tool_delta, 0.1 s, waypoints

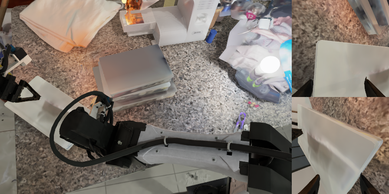R -148 576 178, -60 71 36, 72 68 -15, 61. L -303 582 290, 54 83 10, 79 -46 -40, 76. Camera 703, 8 89 45, 100 -9 0

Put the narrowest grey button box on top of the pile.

R512478464511489491499 L531558500484504494499
